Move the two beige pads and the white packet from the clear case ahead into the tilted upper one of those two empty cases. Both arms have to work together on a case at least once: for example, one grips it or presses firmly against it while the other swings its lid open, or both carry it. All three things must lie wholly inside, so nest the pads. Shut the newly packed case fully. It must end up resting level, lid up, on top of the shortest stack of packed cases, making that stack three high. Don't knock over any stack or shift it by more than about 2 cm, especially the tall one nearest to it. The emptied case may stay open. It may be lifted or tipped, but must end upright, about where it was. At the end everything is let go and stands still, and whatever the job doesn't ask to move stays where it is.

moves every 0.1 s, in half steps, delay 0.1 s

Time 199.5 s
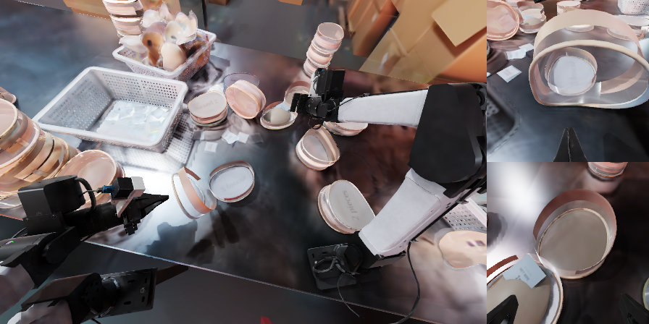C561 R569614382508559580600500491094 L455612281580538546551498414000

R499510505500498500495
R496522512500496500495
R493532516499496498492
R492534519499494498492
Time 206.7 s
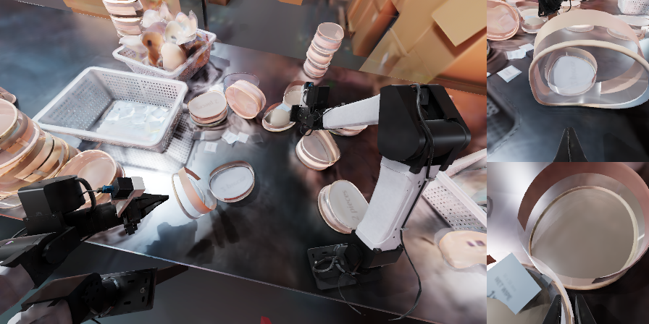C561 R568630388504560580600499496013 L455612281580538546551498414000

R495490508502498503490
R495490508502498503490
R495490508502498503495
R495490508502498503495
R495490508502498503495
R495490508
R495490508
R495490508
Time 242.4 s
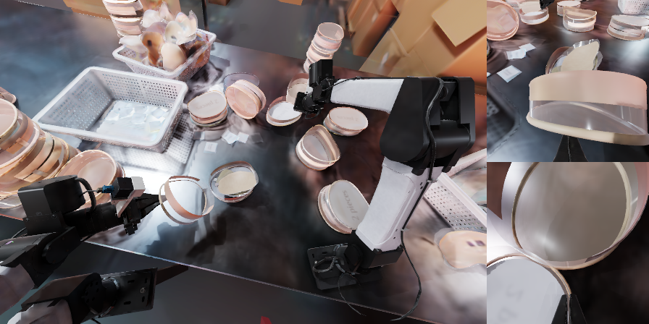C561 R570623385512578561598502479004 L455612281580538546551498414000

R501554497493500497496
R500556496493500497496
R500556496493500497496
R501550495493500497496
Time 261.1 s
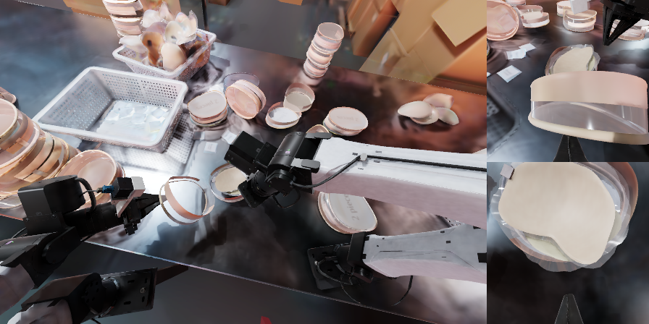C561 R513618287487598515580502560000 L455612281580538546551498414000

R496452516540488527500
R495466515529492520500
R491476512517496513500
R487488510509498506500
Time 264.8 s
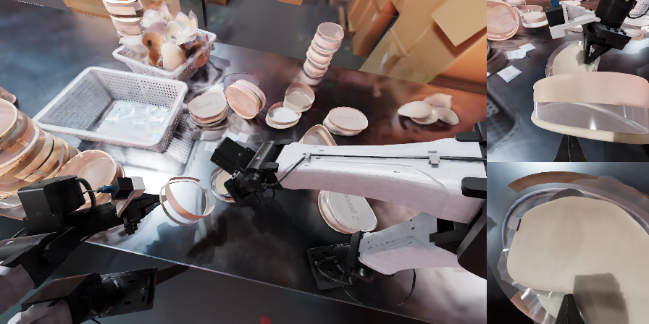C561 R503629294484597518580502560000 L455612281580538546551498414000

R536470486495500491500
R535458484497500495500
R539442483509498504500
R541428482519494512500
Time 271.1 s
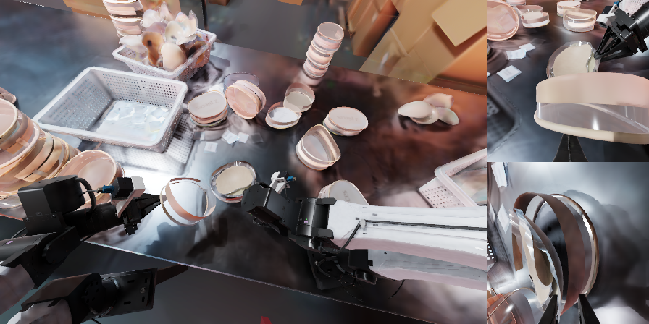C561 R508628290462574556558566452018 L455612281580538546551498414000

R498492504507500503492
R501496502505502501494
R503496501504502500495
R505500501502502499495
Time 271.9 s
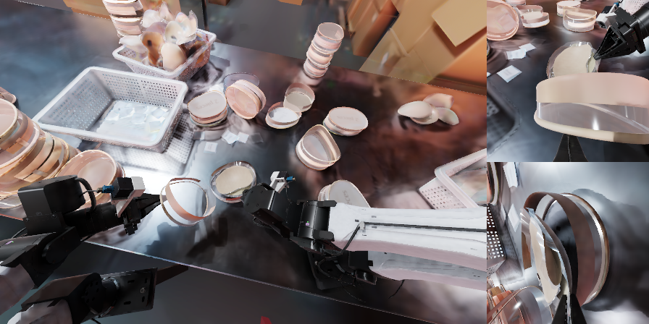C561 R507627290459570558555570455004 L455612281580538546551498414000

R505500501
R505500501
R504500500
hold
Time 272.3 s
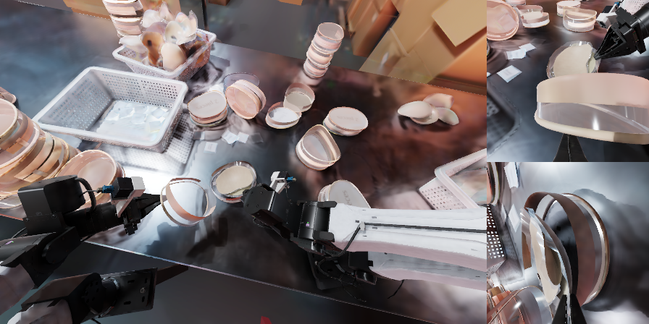C561 R508627290459570558555570455004 L455612281580538546551498414000

hold
hold
R504498502497494502500
R506496506495488503500
R506494506491476508500
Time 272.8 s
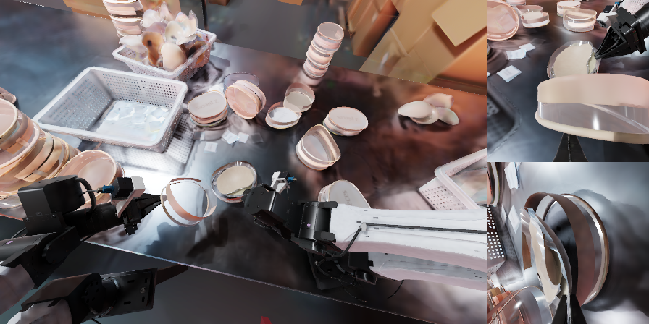C561 R509627290459570558555570455004 L455612281580538546551498414000

R503492510487468510500
R498494508485460514500
R492494507486454515500
R487496506486450520500
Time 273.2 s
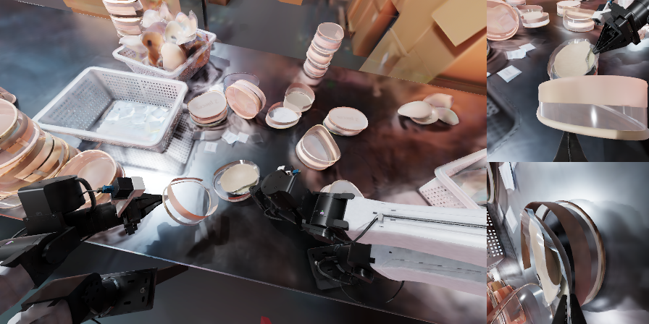C561 R513626294452572550557569455004 L455612281580538546551498414000

R483496503486446520500
R478496502489446521500
R474496499491448520500
R472494496492454519500
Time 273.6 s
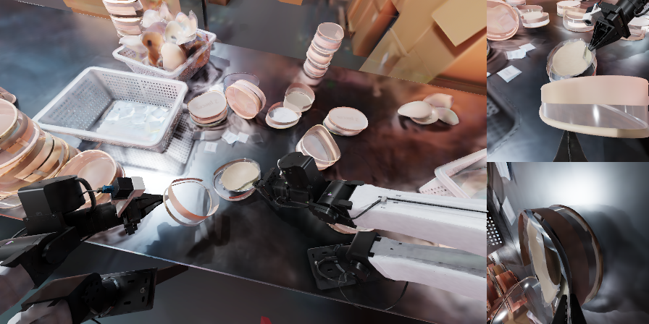C561 R515627298439571535559570460004 L455612281580538546551498414000

R472492496492458519500
R474492499494460518500
R475492501496464516500
R476494503498468515500
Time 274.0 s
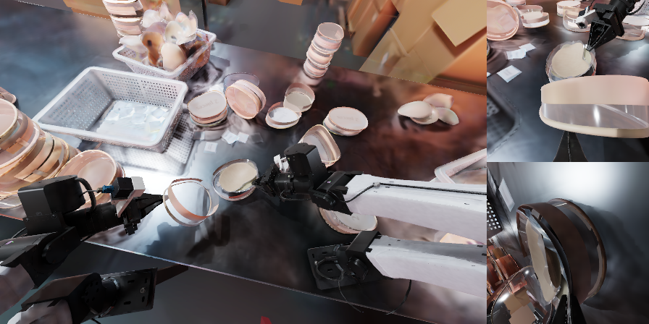C561 R514627298432569524560572464004 L455612281580538546551498414000

R479496503498472513500
R480496502500478512500
R480496502501482509500
R484494500501486506500
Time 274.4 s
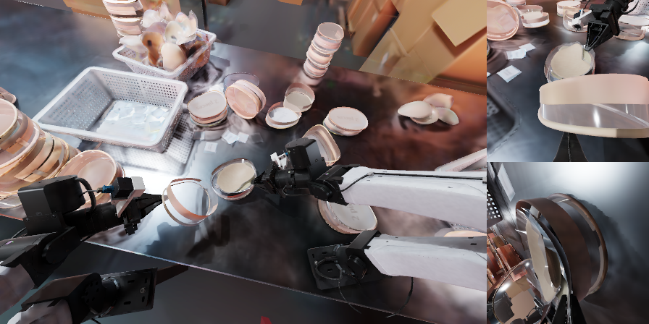C561 R514627299427567517560573467004 L455612281580538546551498414000

R485494502503488505500
R485496502503490505500
R485496502503490505500
R485496502503490505500
R486496504503490505500
R492492502503490505500
R497490502503490505500
R495490499501490506500
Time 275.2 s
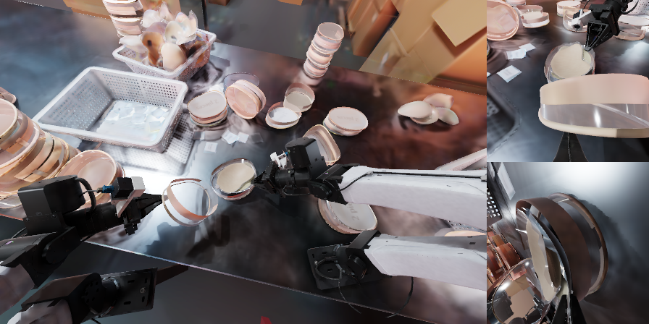C561 R514627299427567516560573468004 L455612281580538546551498414000

R493488500500492500500
R489484502497492495500
R485486502497492495500
R480486505499492498500
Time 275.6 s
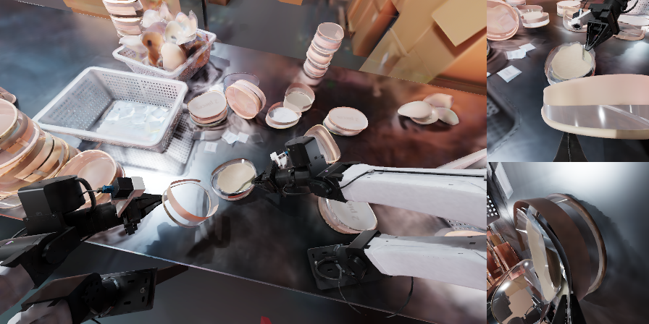C561 R514627299429569514562571468004 L455612281580538546551498414000

R480486505502492503500
R480486505503492505500
R480486505503492505500
R480486505503492505500
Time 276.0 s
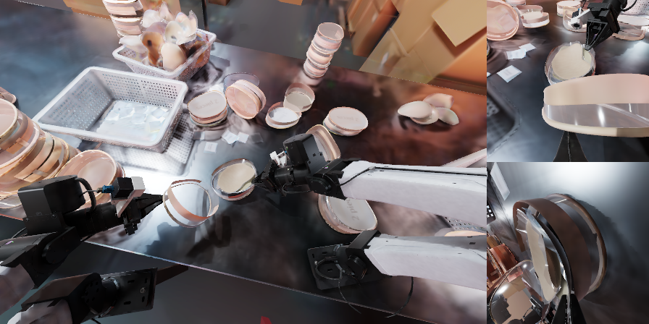C561 R514627299430570514564569467004 L455612281580538546551498414000

R480486505504492507500
R480488505504492507500
R481488504504494507500
R484488505504494507500
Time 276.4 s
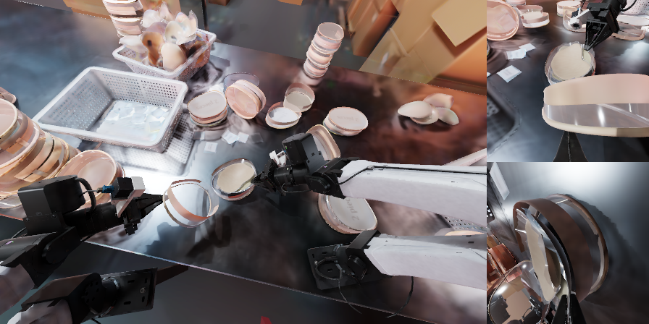C561 R514627299431571513565569467004 L455612281580538546551498414000

R486486504504496507500
R489486504502496508500
R490486503502498508500
R491488505501498506500
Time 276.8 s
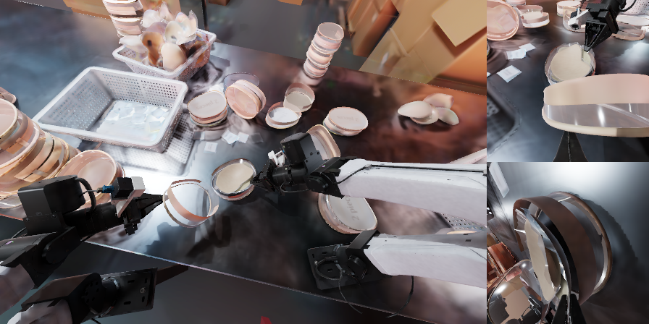C561 R513627299430571512565569468004 L455612281580538546551498414000

R494488506
R496492505
R499496503
hold
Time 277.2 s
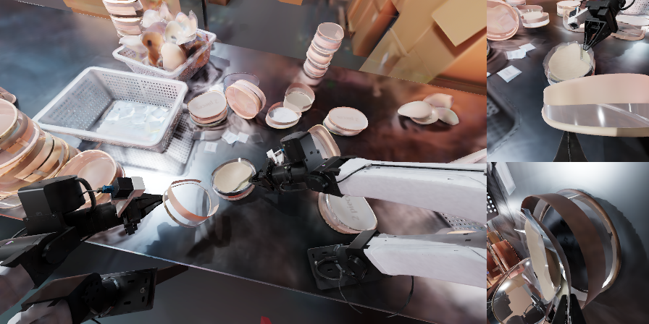C561 R512625299429569512563571470004 L455612281580538546551498414000

hold
hold
R500500500502500499514
R500504500502500499510
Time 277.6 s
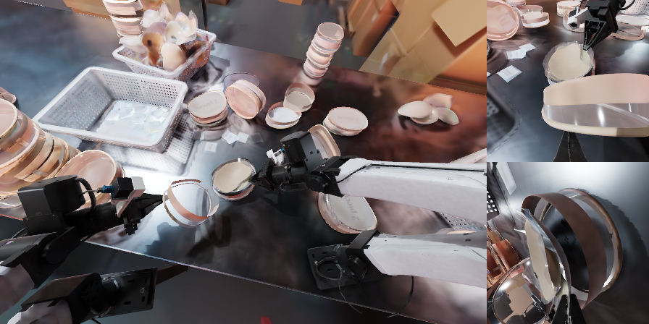C561 R512625299428569512563571470008 L455612281580538546551498414000

R500504500500502500506
R504506500
R514502496
R524498493497502495500
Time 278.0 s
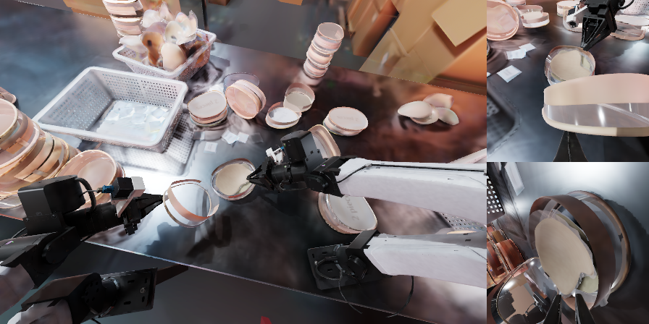C561 R511624300427567513562573471015 L455612281580538546551498414000

R531490489497502495500
R537486487496502493500
R542476481495500491500
R547468477494498490500
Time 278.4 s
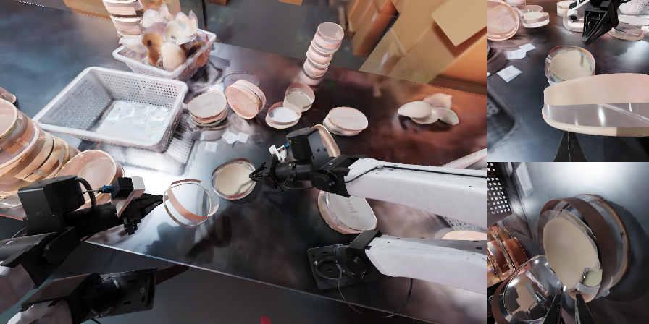C561 R513620301426566515561575473015 L455612281580538546551498414000

R533470473501492478500
R517480471506486468500
R506502468511482456500
R505518466514480450500
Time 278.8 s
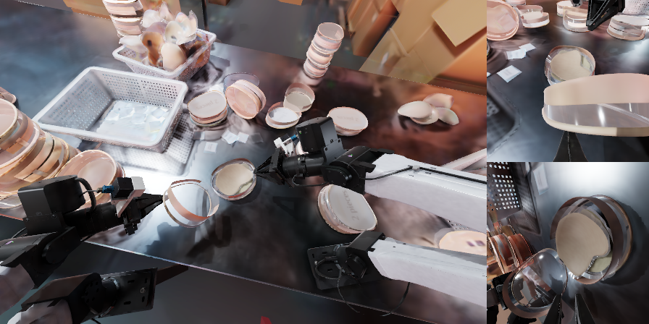C561 R514611300428568515565574481015 L455612281580538546551498414000

R509526472516482446500
R513528478520484444500
R513528483521486443500
R516528484523486442500
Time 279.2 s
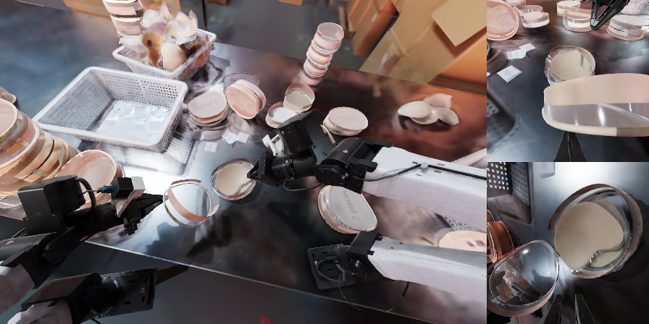C561 R509609296439578515578562499015 L455612281580538546551498414000

R518524487524486443500
R519522489526486442500
R520520490526486442500
R521518492528484441500
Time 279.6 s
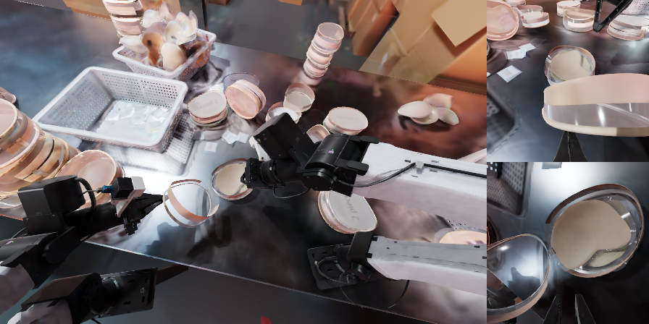C561 R505609293452586519588545516015 L455612281580538546551498414000

R529520499520492453500
R532520499519494454500
R532518499518494456500
R526514496518492456500
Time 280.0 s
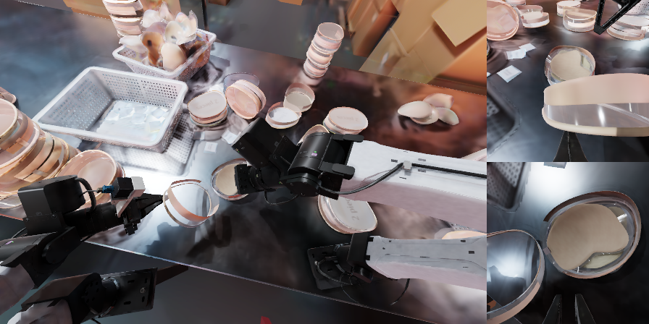C561 R503609292464590525592529527015 L455612281580538546551498414000

R523512495519490458500
R527512498519492458500
R527512498521492457500
R531512500517494462500
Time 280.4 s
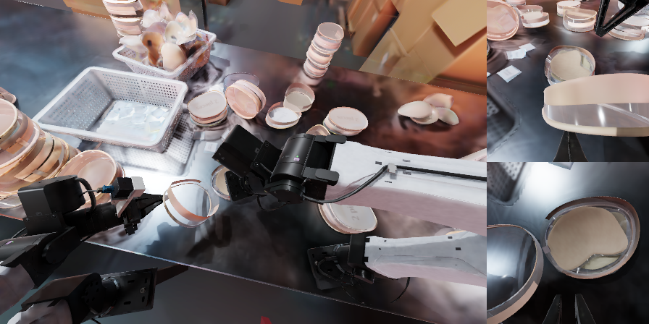C561 R500608290473591530592516536015 L455612281580538546551498414000

R535514504514498468500
R539514507509502476500
R536514506508504479500
R535514504505504481500
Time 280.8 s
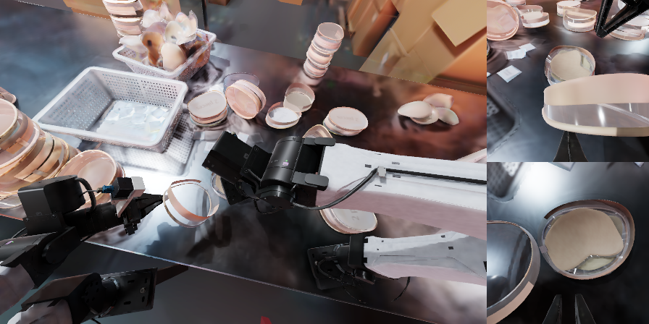C561 R500608290477591534591508540015 L455612281580538546551498414000

R534514503505504481500
R529512501504504484500
R522510501502502487500
R513508499500502493500
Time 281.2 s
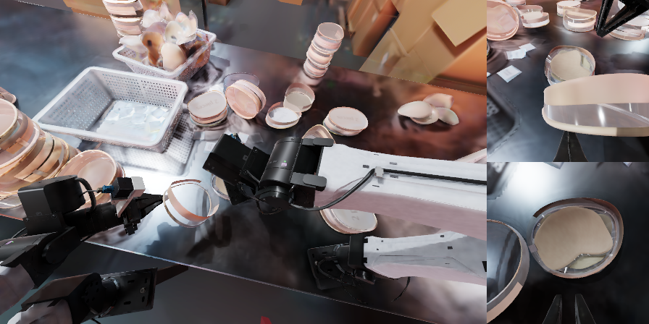C561 R504609291484592536592500539015 L455612281580538546551498414000

R507504500
hold
hold
hold
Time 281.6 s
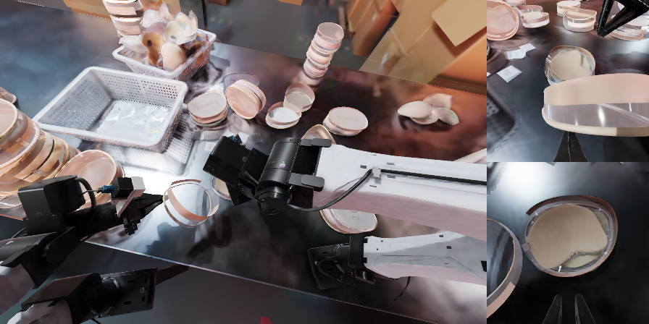C561 R505610291486592536592499539015 L455612281580538546551498414000

hold
R508500479510490494540
R518498456519480489540
R527496440528470485540
R529482440534468487540
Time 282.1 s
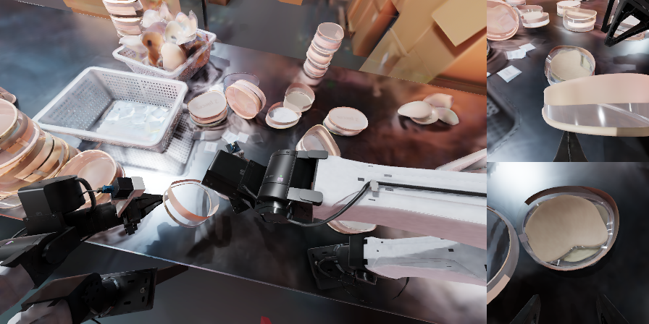C561 R506612286489592539589492544058 L455612281580538546551498414000

R530474449539468488532 L522480501500504500500
R530476454540468485513 L546462503500508500500
R536482455539468483500 L562444507501510502500
R536484455538470482500 L562434518503508501500
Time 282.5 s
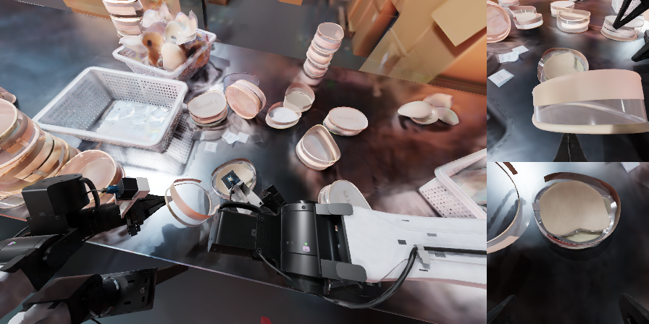C561 R510610274486585551578477559094 L460609280583538541546497411000

R532484457541470482500 L558440538
R528486457541470482500 L557448552500494500500
R521488462541472482500 L558458565499490503500
R517490466539474483500 L559464574499486503500
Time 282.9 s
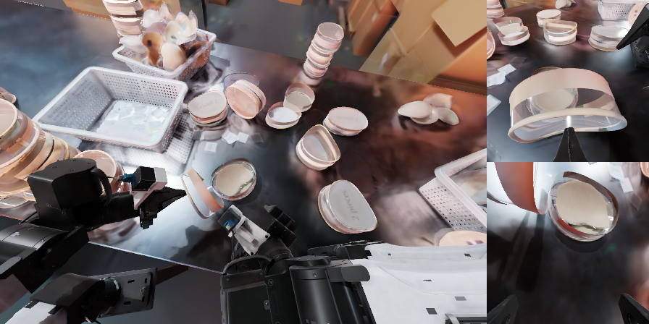C561 R513610264482576562561459568094 L471601282585539535539498408000

R507496470539474483500 L561468578501482506500
R503502470541474482500 L562470579502482508500
R498504469541472482500 L564482578501478513500
R495502468541472482500 L564494578497476518500
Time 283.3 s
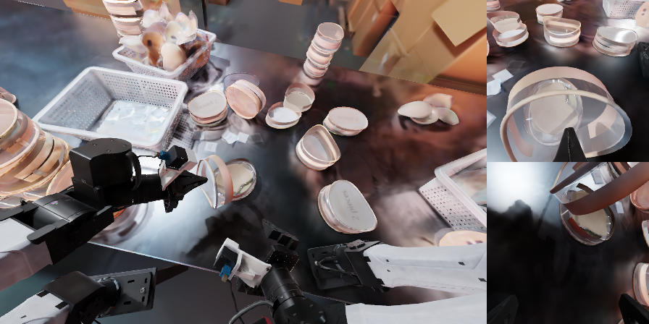C561 R512610257477567571544442569094 L483599290583545535541495409000

R490500468540472485500 L562508575495474522500
R488498468540470485500 L558518573492474526500
R484494465538470486500 L549534566489472528500
R482492462538468486500 L544546558487474529500
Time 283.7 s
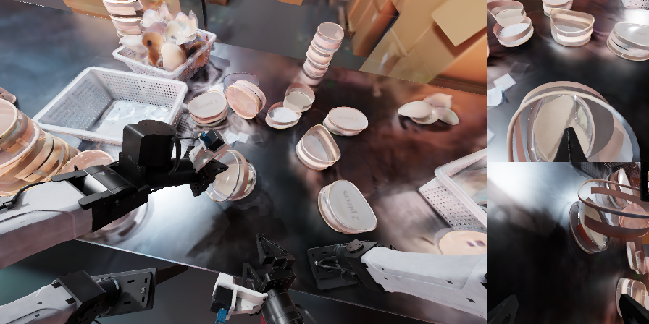C561 R511614250470556577526427563094 L495601300575554538546497411000

R479490461540466485500 L533552548488476526500
R478492460541466482500 L528554542488478523500
R472494458541466482500 L523552535492480521500
R465496453540464481500 L525548534492482519500
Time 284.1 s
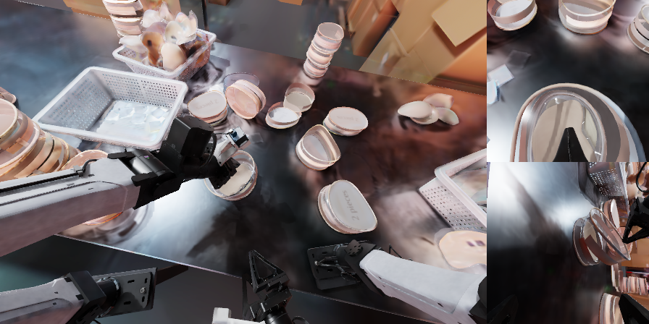C561 R508615242461545580509415552094 L502609305565566538553497415000

R451502453538466482500 L515530526497486514500
R438506451536468486500 L505514520500488507500
R436508457529474490500 L498502513502490503500
R441506461525478492500 L500498512502492503500
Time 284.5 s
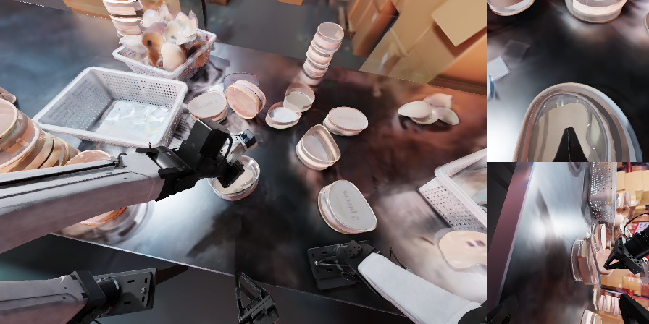C561 R501618235452537579492408538094 L505614308559571539557498418000

R447502467519482493500 L502498511503494501500
R454502470516484495500 L501498509
R462502476514486496500 L501498509
R468500482512488497500 L502498508
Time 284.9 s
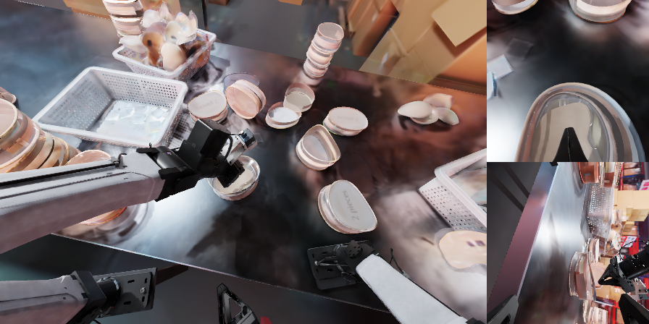C561 R494620231446533578485406530094 L504614308557571540559499419000

R472500484511492498500 L503498505
R473498486509492499500 L505498504
R476498487509494499500 L504498502
R477498488509494499500 L502498503
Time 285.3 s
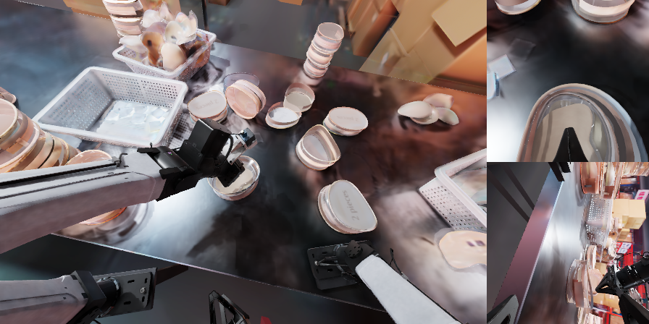C561 R491622228444532576482405526094 L505614309557571541559499420000

R478500490509496499500
R481498492507496500500
R488494496505498501500
R492492498
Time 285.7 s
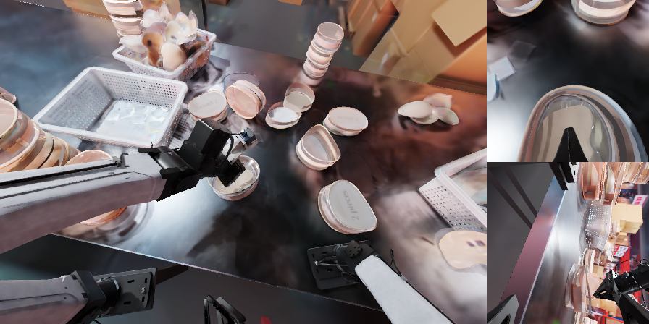C561 R489623227442531576480405523094 L505614309557571542559499420000

R495492499
R493492500
R494492501
R497494502
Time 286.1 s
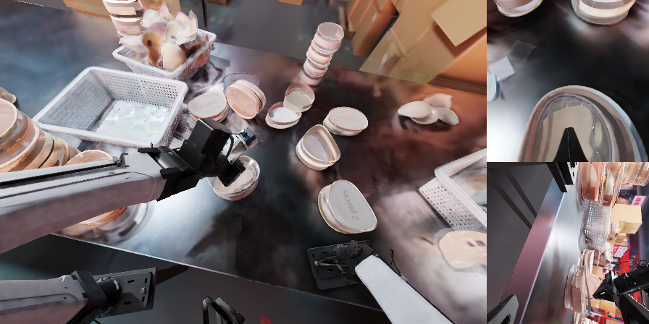C561 R488622226442530575480405523094 L505614309557571542559499420000

hold
hold
hold
hold
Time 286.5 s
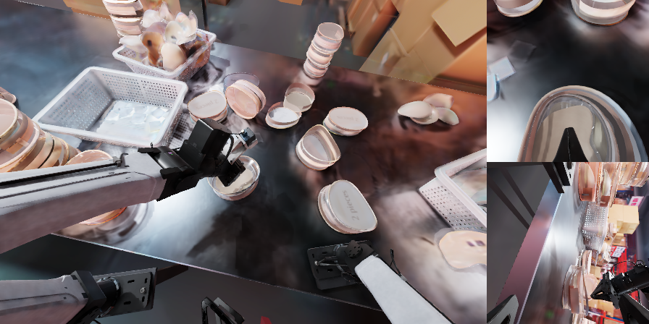C561 R488622226441529576481404521094 L505614309557571542559499420000

hold
L503510498498500501528
L506522499498500501528
L509530499500500500520
L510534501
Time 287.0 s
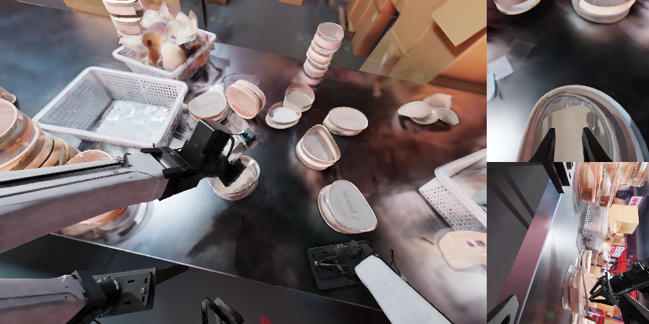C561 R488622226441529576481404521094 L505615309557571541559499419027

L504530495499500503500
L496530489
L489532486494498506500
L485534483492498507500
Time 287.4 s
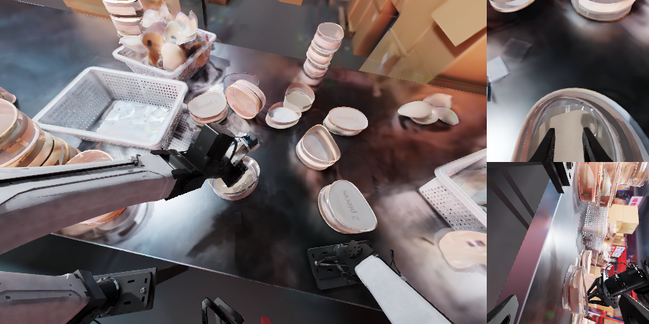C561 R488622226441529576481404521094 L507618310557571541559499419028

L481540481492498510500
L479544477490498511500
L477548477488498512500
L475552473487498513500
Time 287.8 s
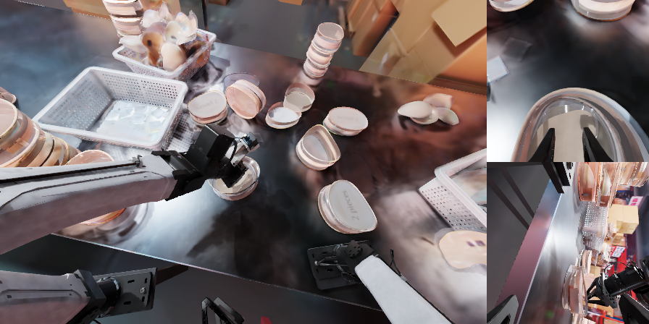C561 R488622226441529576481404521094 L507618310558571541559499419028

L475554473488498514500
L471560471486498515500
L470564469484498516500
L469566467483498518500
L469566467483498518500
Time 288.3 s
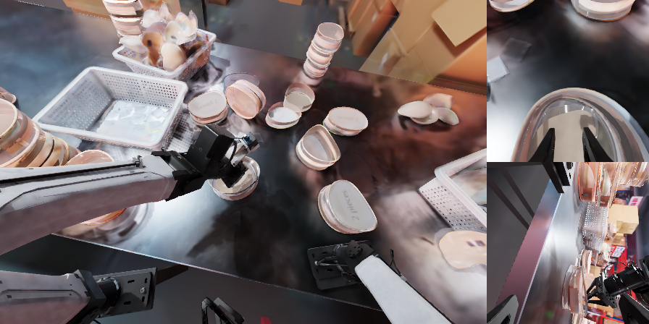C561 R488622226441529576481404521094 L507619310558570541559499419028

L469566467483498518500
L469566467483498518500
L469566467483498518500
L469566467483498518500
L469566467483498518500
L469566467483498518500
L469566467483498518500
L471558471476484522540
L473550474469470526540
L479546468461460528529
L481540465458456530508
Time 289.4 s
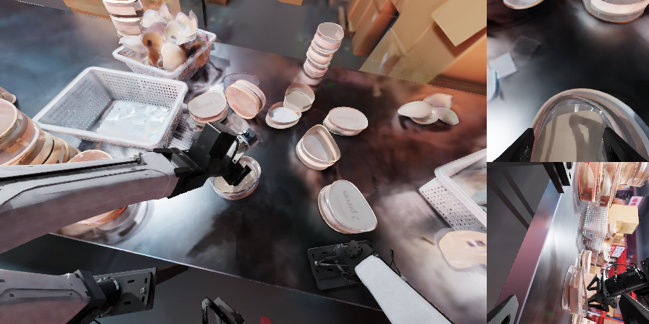C561 R488622226441529576480404521094 L507618312552573544566499424068

L477534470459450532505
L473526474460448531500
L470518481463446532500
L465512484465444531500
